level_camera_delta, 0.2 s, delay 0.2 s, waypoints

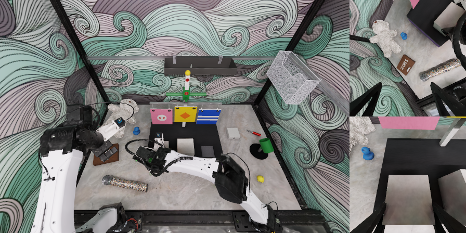R -73 696 354, 1 70 71, 100 -2 0, 77. L -280 511 304, -5 87 49, 65 40 -64, 97. Camera 792, 0 76 65, 100 0 0

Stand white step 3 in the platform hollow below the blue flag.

R499493498500501502520 L500500500499501501501
